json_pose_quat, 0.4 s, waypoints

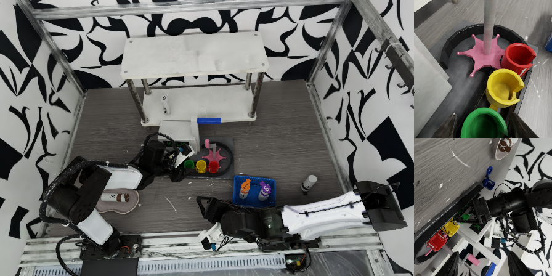R 101 -23 158, 62 66 -43, -8 59 80, 56. L 282 34 53, 33 -75 -58, -91 -41 1, 59. Camera -144 -34 933, 53 -1 -85, -5 -100 -2
{"right": {"position": [0.101, -0.023, 0.158], "rotation": [0.312, 0.114, 0.836, 0.436], "gripper": 0.056}, "left": {"position": [0.282, 0.034, 0.053], "rotation": [0.254, 0.748, -0.478, 0.384], "gripper": 0.059}}

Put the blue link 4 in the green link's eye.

{"right": {"position": [0.101, -0.023, 0.157], "rotation": [0.311, 0.112, 0.835, 0.440]}, "left": {"position": [0.263, 0.065, 0.063], "rotation": [0.253, 0.747, -0.483, 0.381], "gripper": 0.060}}
